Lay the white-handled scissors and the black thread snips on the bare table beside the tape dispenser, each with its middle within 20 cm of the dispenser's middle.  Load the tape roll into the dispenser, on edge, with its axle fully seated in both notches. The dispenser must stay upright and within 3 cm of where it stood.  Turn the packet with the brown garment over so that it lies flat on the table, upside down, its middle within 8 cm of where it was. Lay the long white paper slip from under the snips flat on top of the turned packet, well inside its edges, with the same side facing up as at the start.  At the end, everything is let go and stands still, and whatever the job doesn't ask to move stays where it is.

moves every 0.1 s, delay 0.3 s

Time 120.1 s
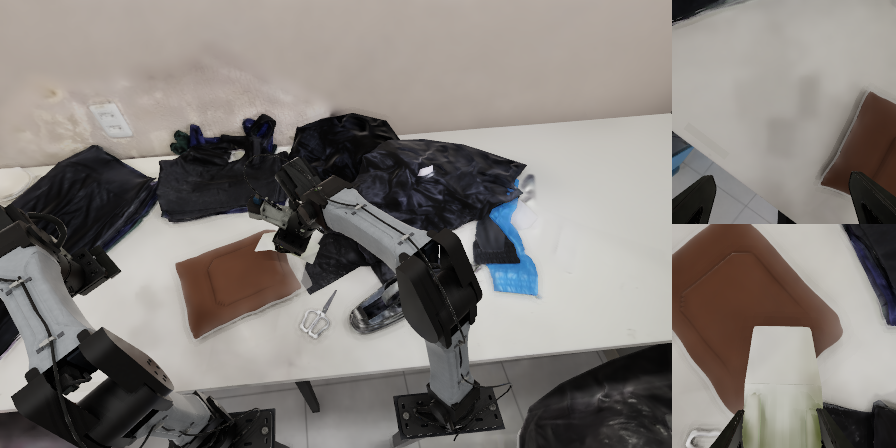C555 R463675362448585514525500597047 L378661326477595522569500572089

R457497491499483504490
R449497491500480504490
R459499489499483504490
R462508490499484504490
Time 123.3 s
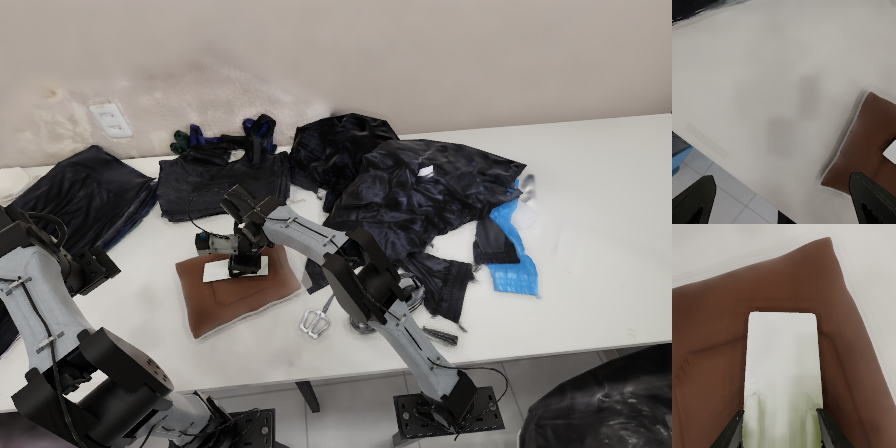C555 R433696356444582492488501599047 L378661326477595522569500572089

R500498502
R500498502
R500498502
R500498502
R500498502
R500498502500500501529
R500498501500500501529
R500498502500500501517
R500498501
hold
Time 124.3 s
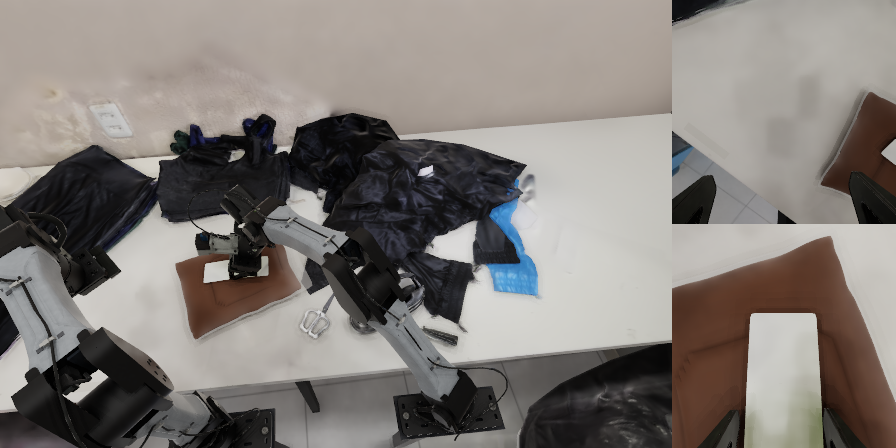C555 R433696356444582492488502599074 L378661326477595522569500572089

hold
hold
hold
hold
hold
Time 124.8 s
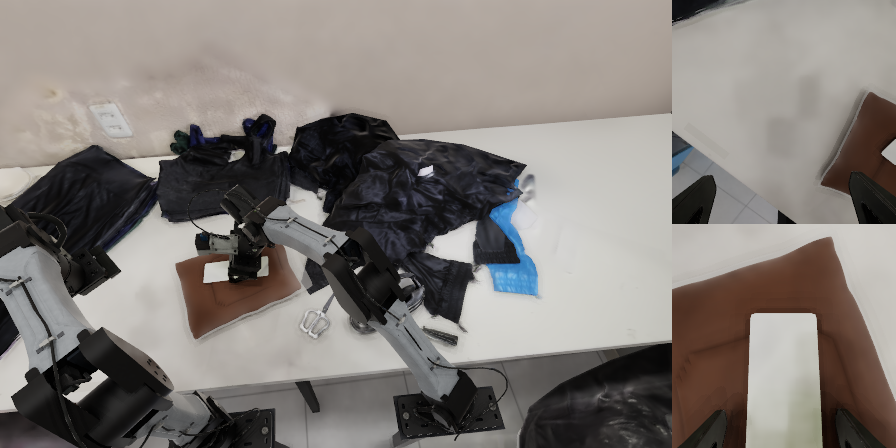C555 R433696356444582491488502599074 L378661326477595522569500572089

R500489500
R500478500
R503467498
R505461497
R515456490
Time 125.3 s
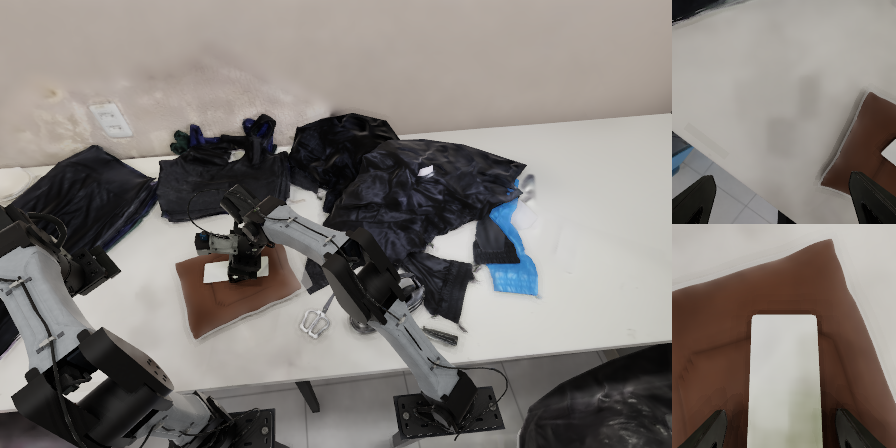C555 R433694356444582491487503599074 L378661326477595522569500572089

R522447485503500502500
R532440478503500503500
R541442473503500503500
R546450472
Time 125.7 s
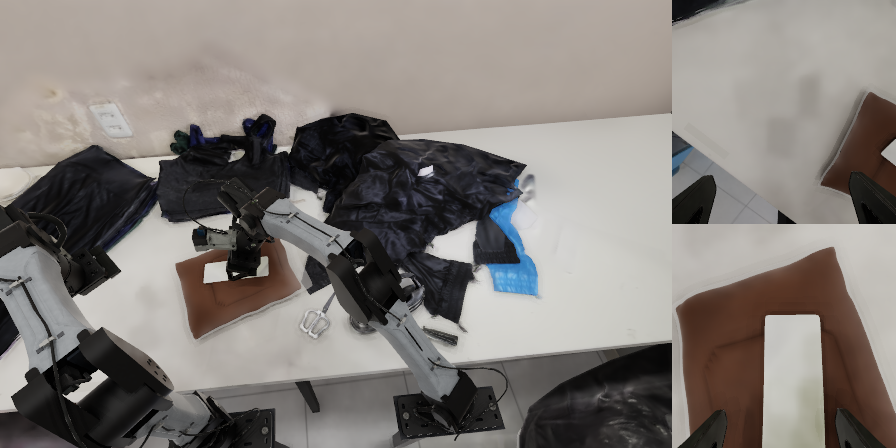C555 R435688354446583489487505599074 L378661326477595522569500572089

R548459471
R533475481
R519487489
R510499494
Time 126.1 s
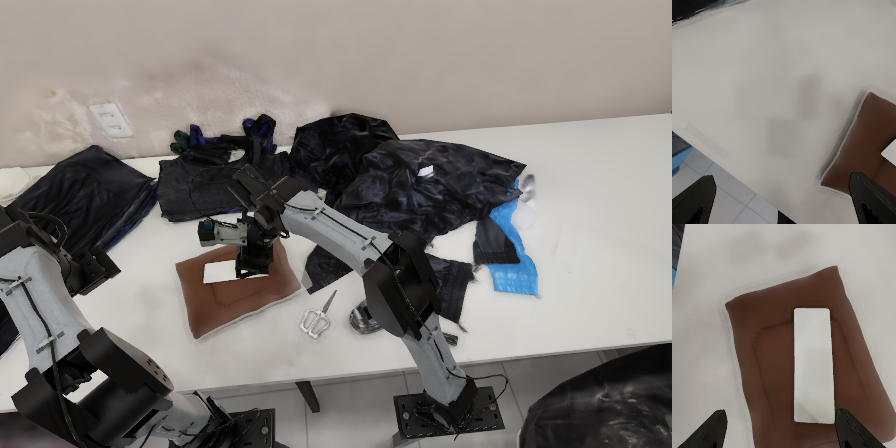C555 R446670346443582491487501599074 L378661326477595522569500572089

R510504495498501497500
R509502496
R508501497
R507500498
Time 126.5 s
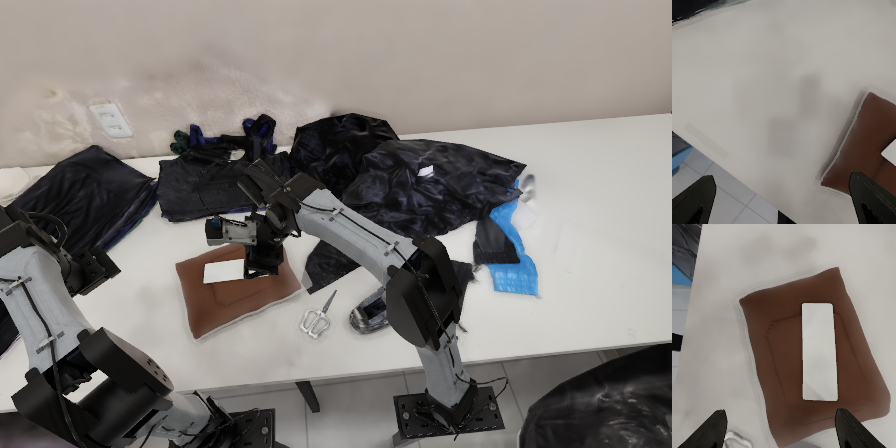C555 R451665343442581492486500599074 L378661326477595522569500572089

R505498499
R503496499
R502496500
R501498500
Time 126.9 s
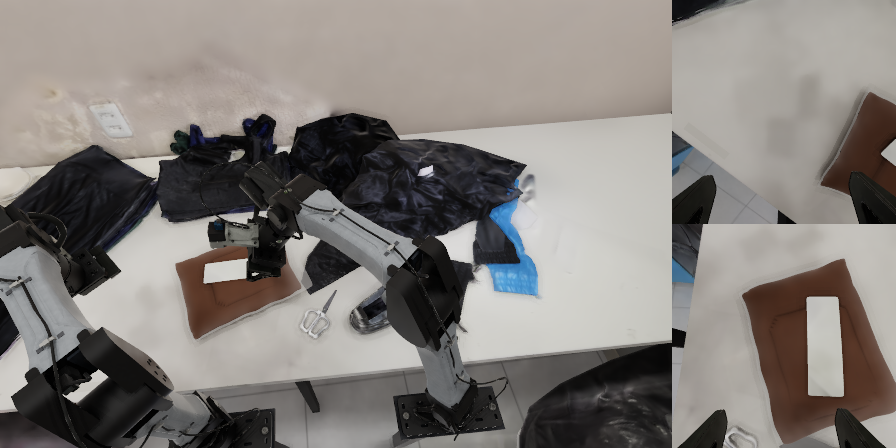C555 R453666342444582491487502599074 L378661326477595522569500572089

hold
R501502501
R501502501
R500502501
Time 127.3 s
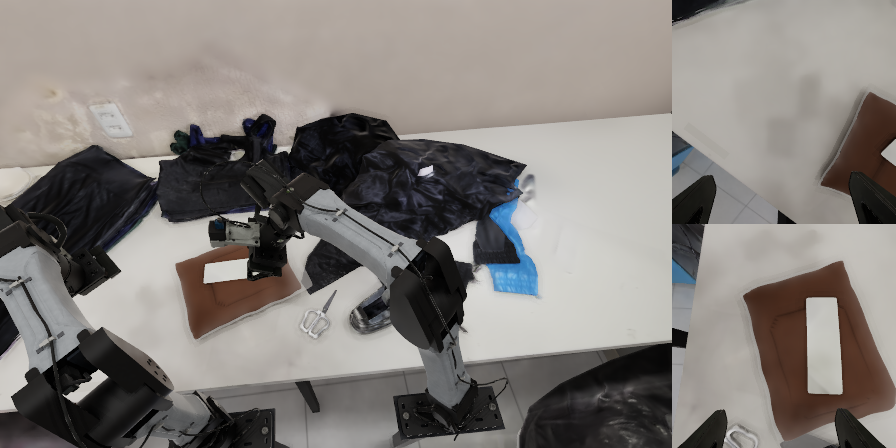C555 R453665342443582491487501599074 L378661326477595522569500572089

R500502501
hold
hold
hold
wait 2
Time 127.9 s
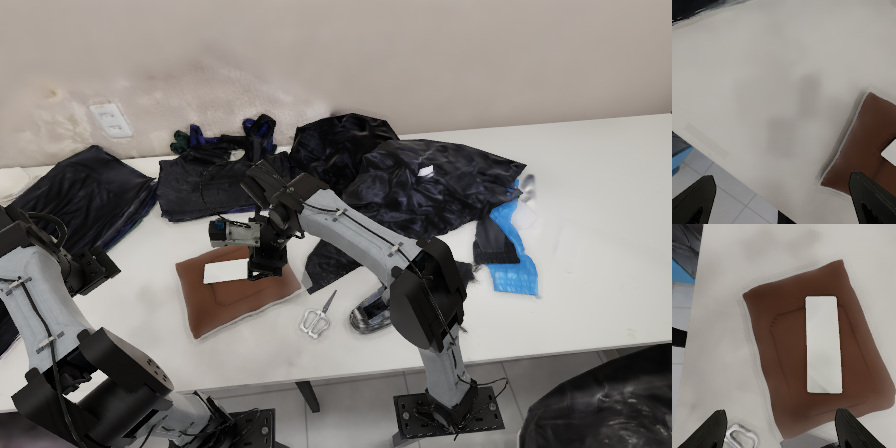C555 R453665342443582492487501599074 L378661326477595522569500572089

hold
hold
hold
hold
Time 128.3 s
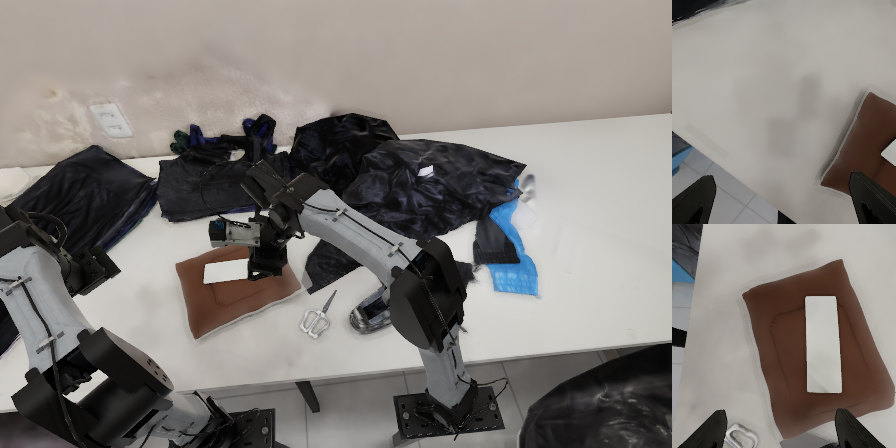C555 R453665342443582492487501599074 L378661326477595522569500572089

hold
hold
hold
hold
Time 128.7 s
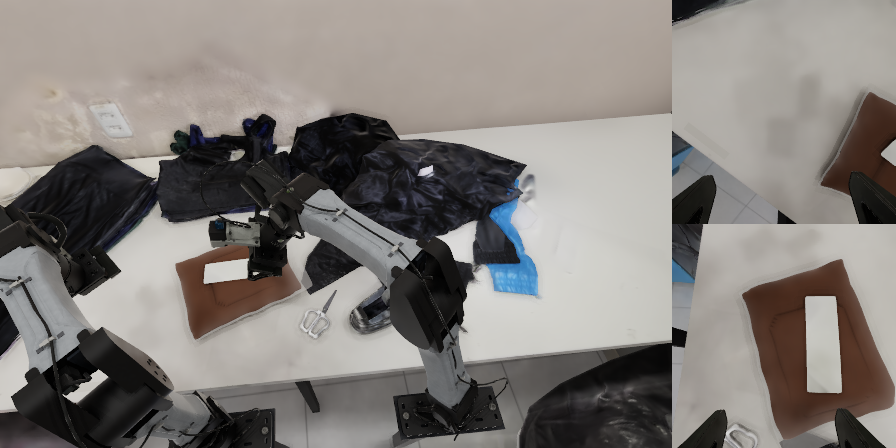C555 R453665342443582492487501599074 L378661326477595522569500572089

done
